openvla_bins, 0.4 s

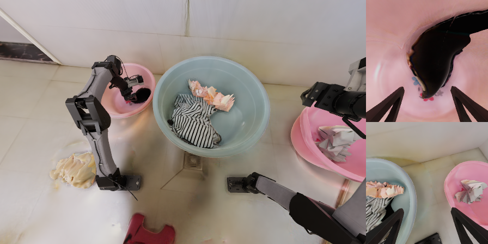R 438 -72 403, 26 -26 93, 92 37 -16, 91. L -315 -181 801, 20 23 95, 42 85 -30, 91. Camera 728, -1 -37 -93

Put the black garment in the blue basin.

128 128 128 128 128 128 254 131 136 147 126 128 128 255
